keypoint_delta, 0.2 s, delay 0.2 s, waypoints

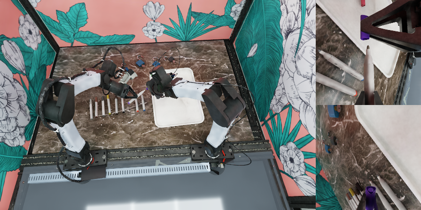R -57 806 530, -48 73 48, 51 68 -53, 11. L -132 797 472, 78 62 -9, 50 -71 -50, 11. Camera 888, -2 88 47, 100 2 0

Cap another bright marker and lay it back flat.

R500494501503506494492491506 L501499499493510508503494496
